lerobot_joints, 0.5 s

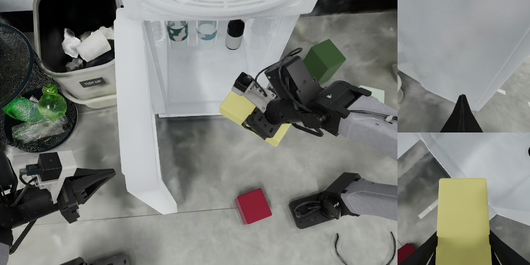R joints 23 68 45 -37 -6 -13, 257 -176 112, 39 30 -87, 61 -79 0, 59. L joints 5 55 44 -58 76 62, 174 166 239, 17 -96 -24, -97 -21 13, 0. Camera 24 34 745, 34 -10 -94, -28 -96 0
{"right_j1.pos": 22.8, "right_j2.pos": 68.4, "right_j3.pos": 45.0, "right_j4.pos": -37.1, "right_j5.pos": -6.3, "right_j6.pos": -13.3, "right_grip.pos": 65, "left_j1.pos": 5.0, "left_j2.pos": 54.6, "left_j3.pos": 43.6, "left_j4.pos": -58.5, "left_j5.pos": 76.1, "left_j6.pos": 62.3, "left_grip.pos": 0}

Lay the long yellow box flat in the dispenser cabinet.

{"right_j1.pos": 31.3, "right_j2.pos": 83.7, "right_j3.pos": 58.0, "right_j4.pos": -28.7, "right_j5.pos": 0.2, "right_j6.pos": -2.9, "right_grip.pos": 20, "left_j1.pos": 5.0, "left_j2.pos": 54.6, "left_j3.pos": 43.6, "left_j4.pos": -58.5, "left_j5.pos": 76.1, "left_j6.pos": 62.3, "left_grip.pos": 0}
